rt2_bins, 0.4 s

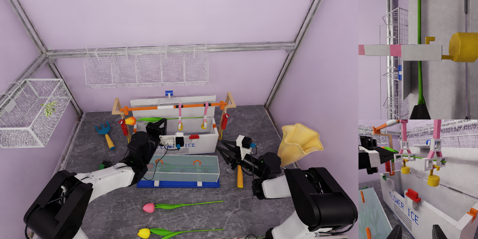R 344 -177 187, 62 78 9, 78 -62 0, 35. L 441 51 242, 91 -41 0, 1 1 -100, 2. Camera -62 11 809, 67 -3 -74, -5 -100 -1

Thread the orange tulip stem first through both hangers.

0 128 128 128 128 128 128 155 127 117 128 128 128 130 255
